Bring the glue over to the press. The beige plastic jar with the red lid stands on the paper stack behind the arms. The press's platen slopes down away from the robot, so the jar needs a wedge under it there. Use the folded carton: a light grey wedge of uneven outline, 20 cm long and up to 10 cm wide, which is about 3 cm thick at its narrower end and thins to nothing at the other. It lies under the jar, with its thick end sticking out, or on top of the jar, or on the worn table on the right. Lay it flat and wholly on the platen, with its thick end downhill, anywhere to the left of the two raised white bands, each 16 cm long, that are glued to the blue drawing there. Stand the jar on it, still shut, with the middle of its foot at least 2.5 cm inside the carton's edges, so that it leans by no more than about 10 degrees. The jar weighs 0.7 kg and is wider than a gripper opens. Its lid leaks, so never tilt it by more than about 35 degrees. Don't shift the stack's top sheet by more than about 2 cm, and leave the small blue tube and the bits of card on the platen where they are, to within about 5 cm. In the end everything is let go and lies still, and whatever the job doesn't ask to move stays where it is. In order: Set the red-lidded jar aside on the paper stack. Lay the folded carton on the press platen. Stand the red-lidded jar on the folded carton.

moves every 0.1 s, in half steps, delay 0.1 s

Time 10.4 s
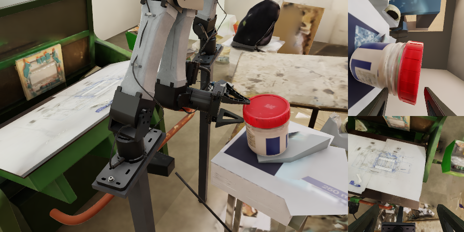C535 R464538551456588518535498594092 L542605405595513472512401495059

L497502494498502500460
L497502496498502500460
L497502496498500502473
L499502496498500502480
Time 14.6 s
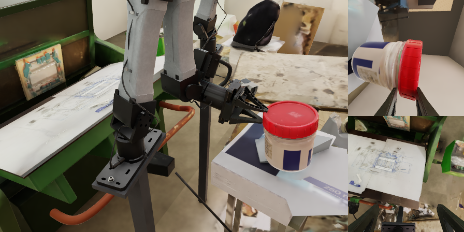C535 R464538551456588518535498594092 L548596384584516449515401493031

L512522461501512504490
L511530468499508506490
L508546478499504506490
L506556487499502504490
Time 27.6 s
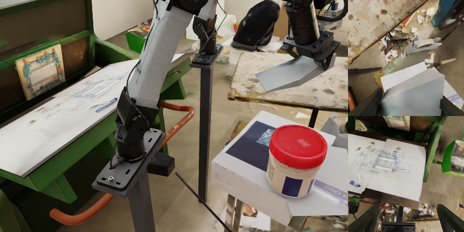C535 R464538551456588518535498594092 L585582427545586525554497416077

L445524546495476507490
L439526547495474507490
L430528554495472507490
L445524544495476507490
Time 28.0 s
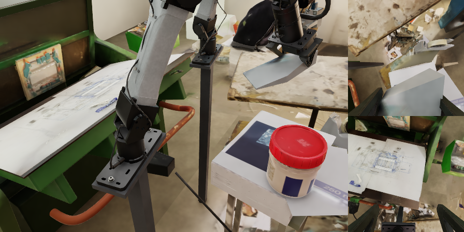C535 R464538551456588518535498594092 L577583436540587528563496422077

L442524542495476507490
L434526542495474509490
L425528547495472509490
L436526539495476509490
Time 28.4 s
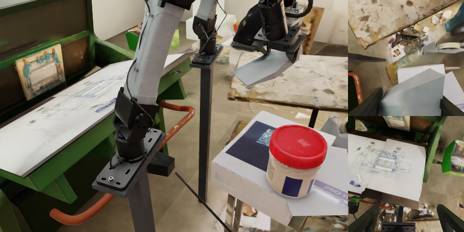C535 R464538551456588518535498594092 L569584443536588530571495430077

L433526538495474509490
L427526537495472509490
L416528543495468509490
L431526534497474509490
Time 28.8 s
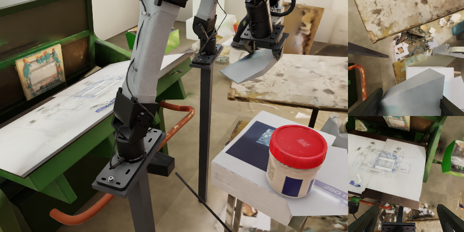C535 R464538551456588518535498594092 L560586451531589533579494439077

L430526530495474509490
L424528529495472509490
L413528535493468509490
L428526528495474509490
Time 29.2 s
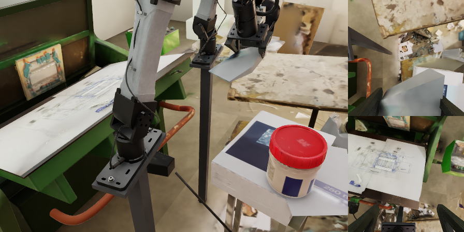C535 R464538551456588518535498594092 L550587457526590534586494450077

L427526525495474509490
L420528522495472509490
L407528526493468509490
L424526521495474509490
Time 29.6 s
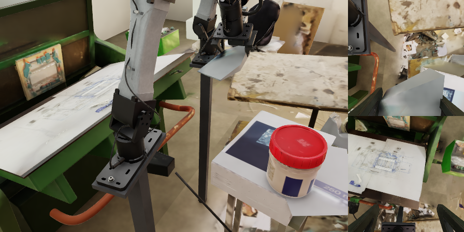C535 R464538551456588518535498594092 L540588462521591535592494461077

L426526517495474509490
L419528514493472509490
L408530518493468509490
L423526513495472509490
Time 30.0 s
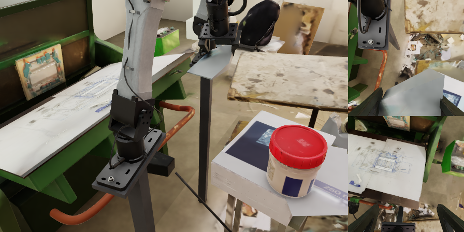C535 R464538551456588518535498594092 L529590467515592536596495473077

L423526511493472509490
L418528510493472509490
L405528512493468507490
L422526507493472507490
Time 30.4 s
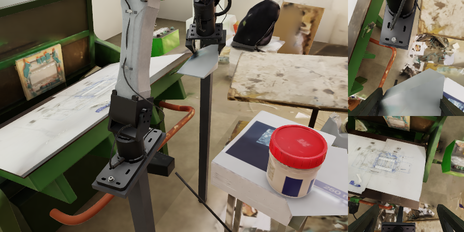C535 R464538551456588518535498594092 L517591470509593535599495486077

L424526505493472507490
L420526505493470509490
L408530506491468510490
L423530501491472510490
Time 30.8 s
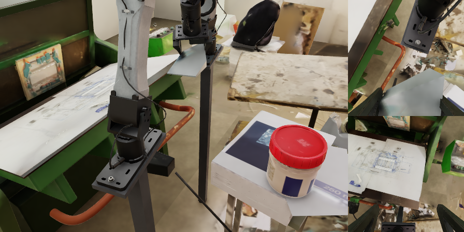C535 R464538551456588518535498594092 L506592474504594535600496500077

L423532501491472508490
L417536502489470508490
L405538504487466508490
L425538501489472508490
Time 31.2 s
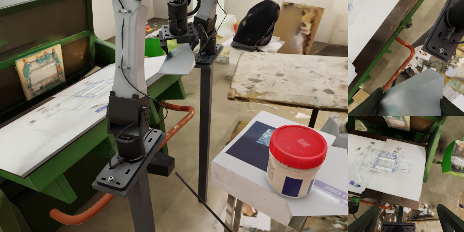C535 R464538551456588518535498594092 L494592476499594533599496514077

L430540504489472508490
L424544507489470508490
L408548509487466508490
L426542508489472508490
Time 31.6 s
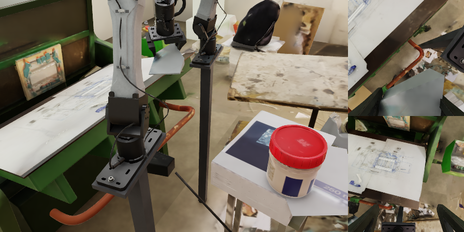C535 R464538551456588518535498594092 L483594477494595530596497528077

L429538512489474508490
L425538513489472508490
L412542517489468508490
L428542508489474508490
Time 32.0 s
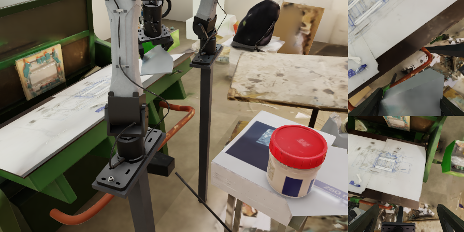C535 R464538551456588518535498594092 L472596479490596526592498540077

L428542506489474506490
L424540507489472506490
L412544509489468506490
L430542504489474506490
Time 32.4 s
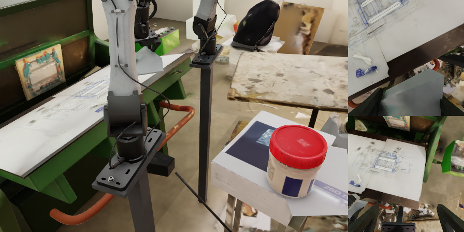C535 R464538551456588518535498594092 L460597481487596523586500552077

L429544500489474506490
L423544501489472506490
L411548501489468506490
L428546496489474506490
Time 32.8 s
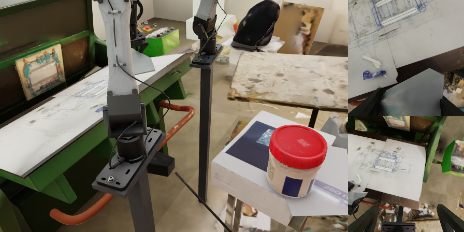C535 R464538551456588518535498594092 L449600482484597519578501562077

L430548492487474504490
L426548492487474504490
L414552492487470504490
L429550488489476504490
